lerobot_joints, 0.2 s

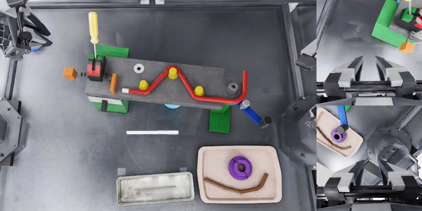R joints 4 -48 39 0 100 54, -4 -351 239, 1 0 -100, 65 -76 1, 28. L joints 58 -29 43 -28 55 52, 197 250 197, 13 -52 -84, -95 -31 5, 23. Camera -151 -22 794, 29 1 -96, 0 -100 -1
{"right_j1.pos": 3.8, "right_j2.pos": -47.7, "right_j3.pos": 38.5, "right_j4.pos": -0.5, "right_j5.pos": 99.5, "right_j6.pos": 54.0, "right_grip.pos": 49, "left_j1.pos": 58.0, "left_j2.pos": -29.1, "left_j3.pos": 42.7, "left_j4.pos": -27.5, "left_j5.pos": 54.9, "left_j6.pos": 51.7, "left_grip.pos": 40}

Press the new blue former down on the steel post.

{"right_j1.pos": 3.8, "right_j2.pos": -47.7, "right_j3.pos": 38.5, "right_j4.pos": -0.5, "right_j5.pos": 99.5, "right_j6.pos": 54.0, "right_grip.pos": 50, "left_j1.pos": 68.7, "left_j2.pos": -25.5, "left_j3.pos": 46.7, "left_j4.pos": -36.4, "left_j5.pos": 54.7, "left_j6.pos": 70.2, "left_grip.pos": 41}
